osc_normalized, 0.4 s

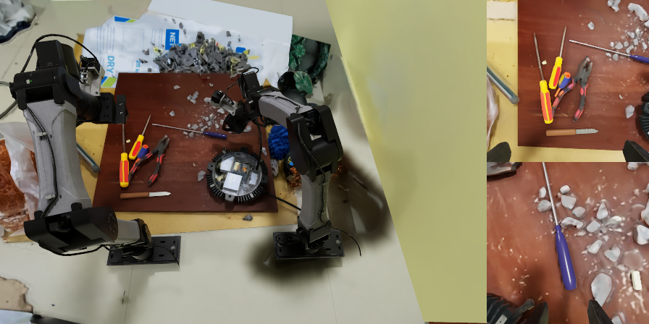R 405 -7 95, 24 55 -80, 89 -45 -4, 34. L 275 292 321, 48 0 -88, 1 -100 1, 92. Camera -190 -28 888, 49 -3 -87, -4 -100 2

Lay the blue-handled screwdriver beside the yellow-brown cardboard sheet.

[0.049, 0.120, -0.115, 0.016, -0.015, 0.104, 0.28, 0.000, 0.000, 0.000, 0.000, 0.000, 0.000, -1.00]
